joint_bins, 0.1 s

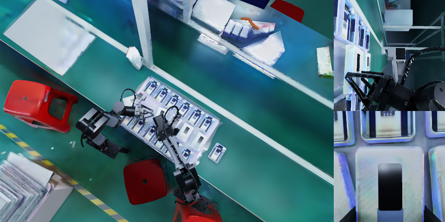R joints 54 114 83 -44 20 60, 302 0 44, 42 -1 -91, -15 -99 -5, 67. L joints -7 99 17 81 59 -90, 299 130 125, 42 -91 -1, 1 -1 100, 93. Camera 113 -71 1317, 20 11 -97, 49 -87 0

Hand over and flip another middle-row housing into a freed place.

128 130 129 128 128 128 168 128 128 128 128 128 128 255
